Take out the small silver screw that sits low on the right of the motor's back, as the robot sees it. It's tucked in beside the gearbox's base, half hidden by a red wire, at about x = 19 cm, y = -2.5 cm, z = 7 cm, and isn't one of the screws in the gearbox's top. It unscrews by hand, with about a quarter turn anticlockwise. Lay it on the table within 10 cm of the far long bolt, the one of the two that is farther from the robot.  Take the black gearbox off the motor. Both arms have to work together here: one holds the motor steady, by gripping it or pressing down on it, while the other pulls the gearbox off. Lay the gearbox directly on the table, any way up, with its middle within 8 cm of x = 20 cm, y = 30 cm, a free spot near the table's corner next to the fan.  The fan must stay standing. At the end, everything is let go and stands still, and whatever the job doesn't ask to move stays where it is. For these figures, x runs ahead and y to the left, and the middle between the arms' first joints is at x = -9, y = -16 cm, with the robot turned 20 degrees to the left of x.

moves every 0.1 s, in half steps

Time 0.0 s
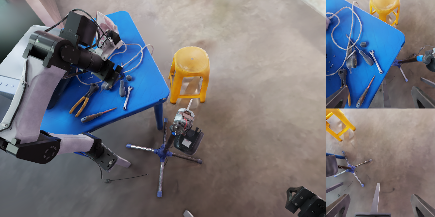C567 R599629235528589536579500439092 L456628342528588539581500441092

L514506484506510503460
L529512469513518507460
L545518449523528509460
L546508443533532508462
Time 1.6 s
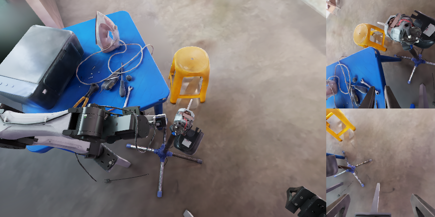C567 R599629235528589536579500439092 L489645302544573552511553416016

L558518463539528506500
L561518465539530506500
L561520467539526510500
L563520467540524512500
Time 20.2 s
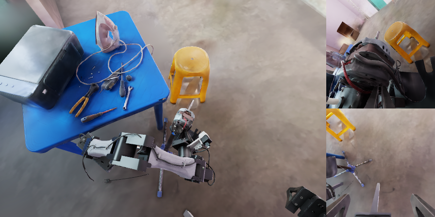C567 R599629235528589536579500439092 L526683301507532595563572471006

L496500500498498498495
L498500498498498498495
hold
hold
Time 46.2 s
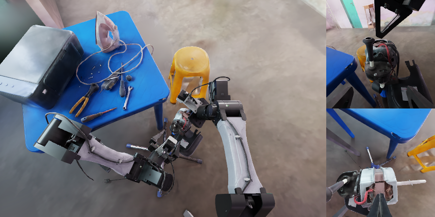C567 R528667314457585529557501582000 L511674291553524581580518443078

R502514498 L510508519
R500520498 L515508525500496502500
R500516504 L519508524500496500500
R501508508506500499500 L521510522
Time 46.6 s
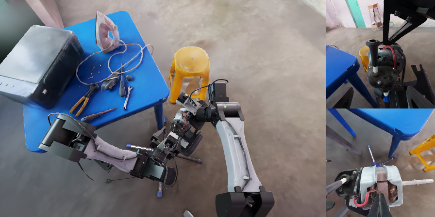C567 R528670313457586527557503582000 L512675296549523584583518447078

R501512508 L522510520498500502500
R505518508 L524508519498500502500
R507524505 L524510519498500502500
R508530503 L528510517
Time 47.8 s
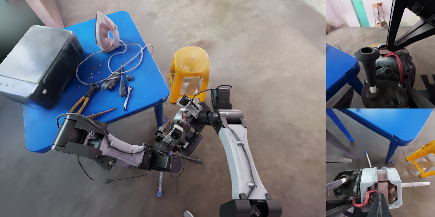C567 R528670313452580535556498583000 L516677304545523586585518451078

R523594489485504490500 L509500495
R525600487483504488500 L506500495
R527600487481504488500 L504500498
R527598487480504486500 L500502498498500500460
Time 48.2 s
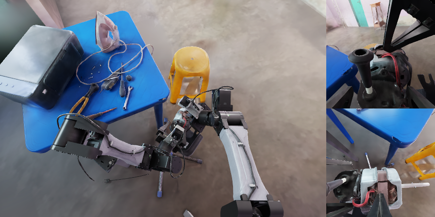C567 R528670313450579536555497583000 L517677303546523586584518449069

R525600487478504486500 L500500498500500500460
R525600487478506486500 L498502500500500500460
R521590488479504488500 L500502498500500500460
R521590488479504488500 L500502498500500500460
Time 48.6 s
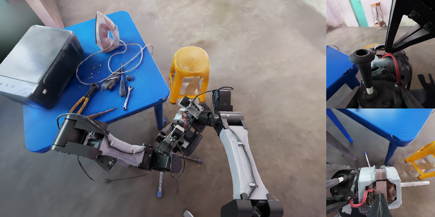C567 R528671313451579536556497583000 L517677303546523586585518450056

R521590488479504488500 L500502498500500500460
R523590487479506488500
R523590487479506488500
R521590488479506488500
R521590488479504488500
R523590487479506488500
R523590487479506488500
R523590487479506488500
R523590487479506488500
R523590487479506488500 L493500491
R523590487479506488500 L486498479
R521590486479506488500 L481498472
R521590486479506488500 L474498463
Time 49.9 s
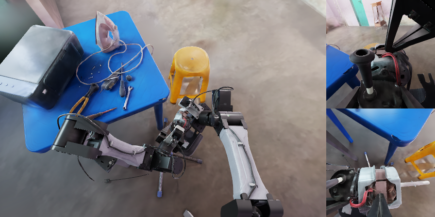C567 R529671313451579536556496583000 L517677303545524586585518451056

R523590485479506488500 L467496455
R523590485479506488500 L462496448
R523590485479506488500 L462494450
R523590485479506488500 L464494462
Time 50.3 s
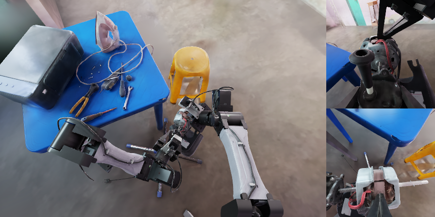C567 R529671314451579537556496583000 L514679293548526584582519447056

R522590483477506489500 L469482489502494498490
R522590483477506489500 L474478505504492496490
R522590483477506489500 L476478501506492497490
R522590483477506489500 L477476496508494497490
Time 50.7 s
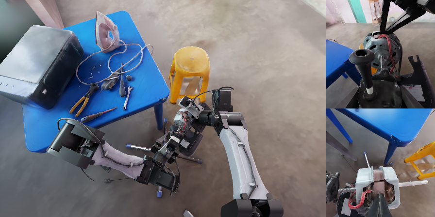C567 R529671314451579537556496583000 L512679292547528584584517448056

R520590484477504489500 L479474490508496497490
R520590484477504489500 L477476492510496497490
R522590483477506489500 L478478500510494499490
R522590483477506489500 L481480506512494499490
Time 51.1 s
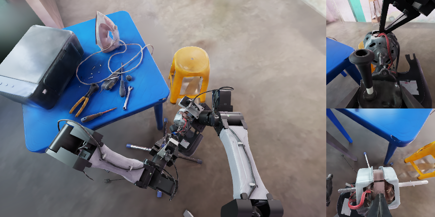C567 R529671314451579537556496583000 L511678289547529584584515448056

R522590483477506489500 L483480510512496499490
R520590484477506489500 L485480510514496500490
R520590484477504489500 L485480510514496500490
R522590483477506489500 L487480509514496500490
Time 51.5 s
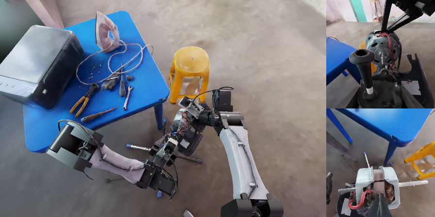C567 R529671314451579537556496583000 L510678290546528584585516449056

R522588483477506489500 L491482507512498499490
R522590483477506489500 L494484505508498499490
R522590483477506489500 L496488502
R522590483477506489500 L498494502
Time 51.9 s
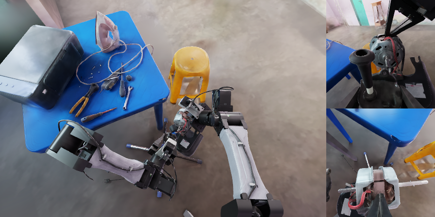C567 R529671314451579537556496583000 L509676290545524586585519451056

R522590483477506489500 L500496500
R520590484477504489500 L502496500
R520590484477504489500 L502496498
R522590483477506489500
R522590483477506489500
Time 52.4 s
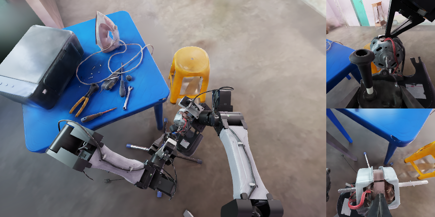C567 R529671314451579537556496583000 L509676290545524586585519451056

R522590483477506489500
R520590484477506489500
R522590483477506489500
R519566486479508488500 L481492494488500503490
R515544490479510490500 L465486490477498507490
R511514493479512492500 L455484507467498510490
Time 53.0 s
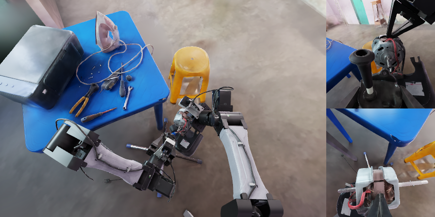C567 R529671314452580536556496583000 L507674289545527585585516450056

R510484499481516494500 L449490530463496514490
R506458499485518496500 L447504544462496518490
R519444486490518497500 L442520559465496526490
R533444470490520499500 L444530559465500532490
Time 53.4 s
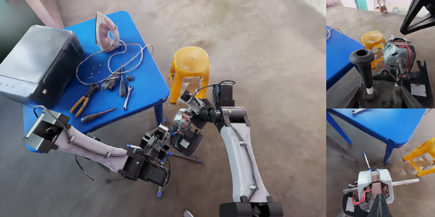C567 R529665314454581537560498580000 L501668296542542580587506451056

R547444456490520501500 L450530554465504532490
R562434445496520500500 L455528549463506530490
R578432439500520502500 L459530545463508528490
R581446431500518502500 L460530543461510528490
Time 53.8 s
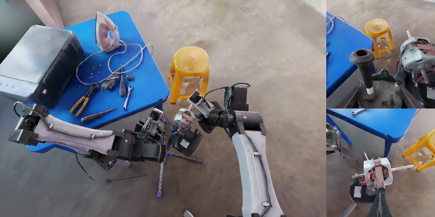C567 R537656308456581540566498575000 L494667307535558574589505454056

R554470446498512502500 L470534523471512525490
R546478447496508504500 L476532521468512522490
R548476442498508504500 L481530526466512520490
R559470435499508506500 L480522540462510518490
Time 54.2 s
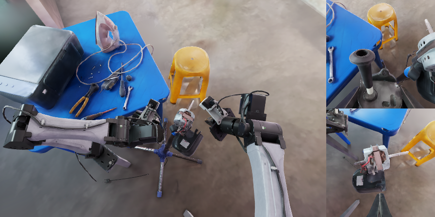C567 R545653301458581542570500571000 L488670314526570566589509455056

R559462437500508504500 L486514552459510515490
R546464445502506504500 L496510555455512511490
R529476453 L503512546459514509490
R514488462 L511522547457516511490
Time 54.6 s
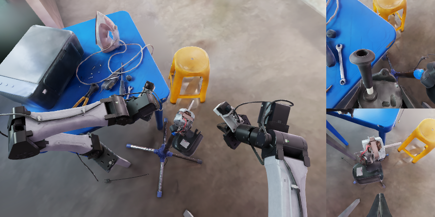C567 R553648295459579545573498568000 L483669326518582554591507459056

R507494475 L515532549455518513490
R502496480 L518530552457516511490
R502496482 L518528556457516509490
R502496482 L516528557456516507490
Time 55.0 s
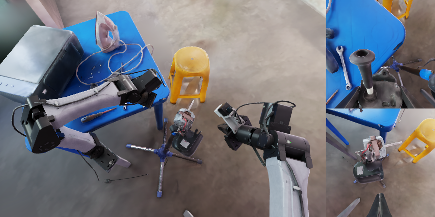C567 R553648294459579545572499569000 L483671338510591539591508458056

R502496484 L516528555458514505490
R502496486 L512532557456512505490
R501494490 L510532557455510507490
R499496494 L510532555456510505490
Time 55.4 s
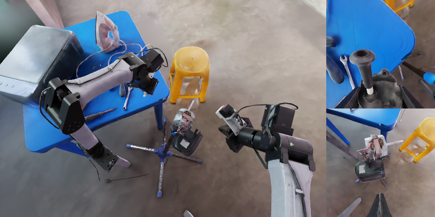C567 R554648292458579544573500569000 L483673352504597525591507458056

L506538552453508507490
L501546548449508508490
L502544536452506505490
L496564519454506505490
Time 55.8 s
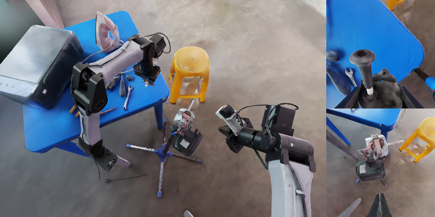C567 R554647292458579544573500569000 L483677365498599510591506458056

L494576501456506505490
L499568492462506502490
L501570490466504500490
L503562488470504497490
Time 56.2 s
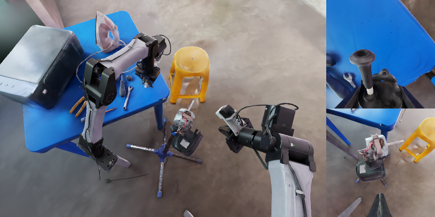C567 R554647292458579544573500569000 L482685367492600499590507457056

L505558491473502497490
L505556491475502497490
L503554490477502494490
L503548488479502494490
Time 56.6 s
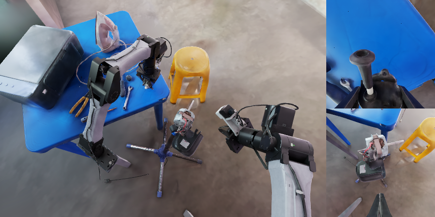C567 R554647292458579544573500569000 L482689368489599495589507456056

L503546488479500492490
L505542487481500492490
L507544487481500492490
L507546487483500492490
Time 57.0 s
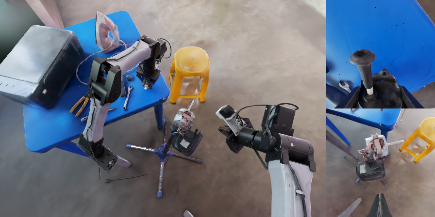C567 R554647292458579544573500569000 L482691368489599493589507456056

L507548487483500490490
L507546487485500490490
L507546487483500490490
L506544485483500492490
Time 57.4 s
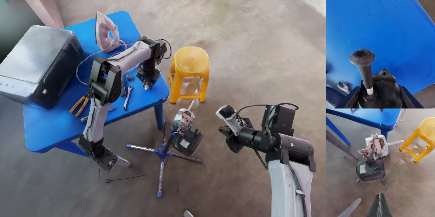C567 R554647292458579544573500569000 L482692368489599493589507456056

L507540487483500492490
L507540487483500492490
L507540487485500492490
L507534489487500491490
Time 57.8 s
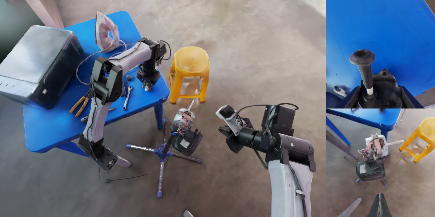C567 R554647292458579544573500569000 L482695367490599490590504456056

L505522489491500493490
L505510493493500495490
L506504495
L504504496
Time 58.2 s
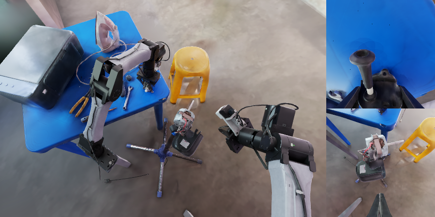C567 R554647292458579544573500569000 L482697367492599487590502456056

L504504496
L506504495
L506504495498500498521
L504504496498500498521
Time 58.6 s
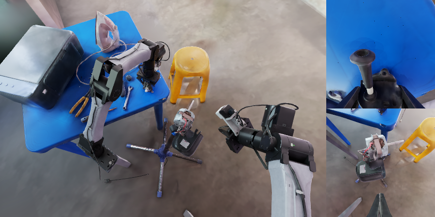C567 R554647292458579544573500569000 L482697367492599487590501456066

L504504496498500498518
hold
hold
hold
L498484498504500500500
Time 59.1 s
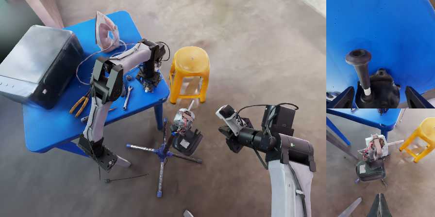C567 R554647292458579544573500569000 L483697366493599486590500456075

L498466500508500497500
L498434498517500494500
L500400500527500489500
L498370496536500482500
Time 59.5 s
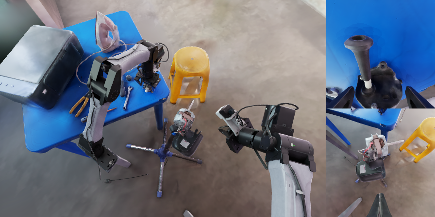C567 R554647292458579544573500569000 L481694364494599487590500456075

L500352500546500479500
L498368498544500481500
L498394500538498484500
L502432504529500491500
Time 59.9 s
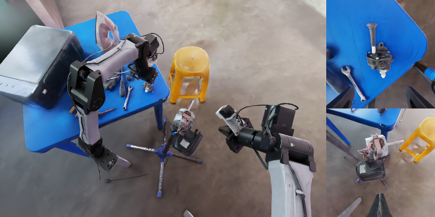C567 R554647292458579544573500569000 L480678362504600502589497455075

L503456508522498496500
L503464512518498498500
L503464512516498498500
L501464512516498498500
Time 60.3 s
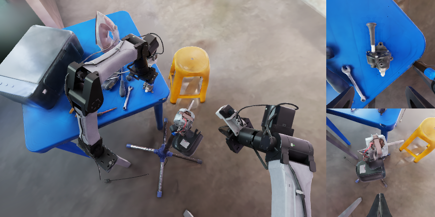C567 R554647292458579544573500569000 L480678362504600503589498455075

L501464512516498498500
L503464510516498496500
L503470508512498497500
L501482506508498497500
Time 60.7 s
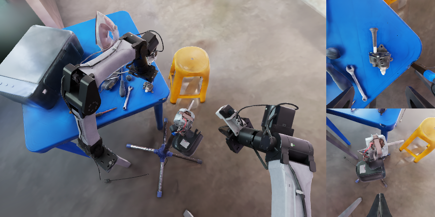C567 R554647292458579544573500569000 L480673363506599510589499455075

hold
L500504502
L500504500
L500504500
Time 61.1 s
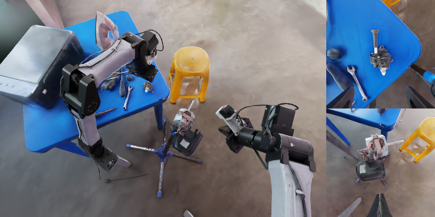C567 R554647292458579544573500569000 L480673363506599511590500456075

L500504500
L500504498
L500504500
L500504498
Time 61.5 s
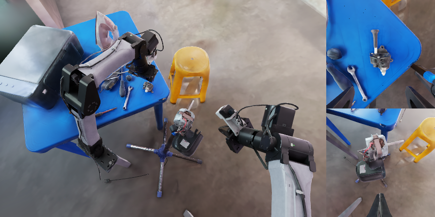C567 R554647292458579544573500569000 L480673363506599511590500456075

L500504498
L500504498
L500504498
hold
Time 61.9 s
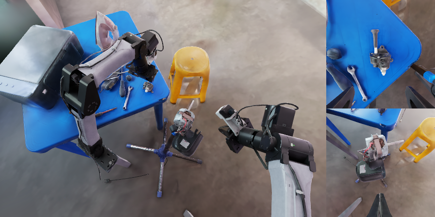C567 R554647292458579544573500569000 L480673363506599511590500456075

hold
hold
hold
hold
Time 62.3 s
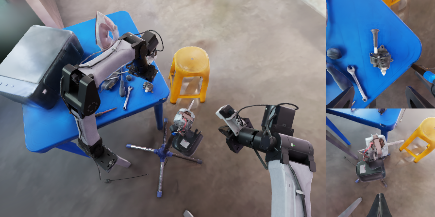C567 R554647292458579544573500569000 L480673363506599511590500456075

done
